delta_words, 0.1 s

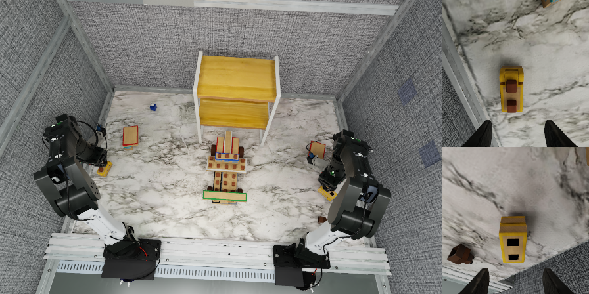R 441 894 329, 17 97 -16, 74 -2 67, 53. L -463 891 413, 4 100 5, 97 -3 -24, 52. Camera 981, 2 88 48, 100 -2 0

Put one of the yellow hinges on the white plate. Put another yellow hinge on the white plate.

R left 1 down 3 near 5 tipnear 2 L left 8 down 7 near 10 tipnear 3 cw 1 tipleft 2 open 2
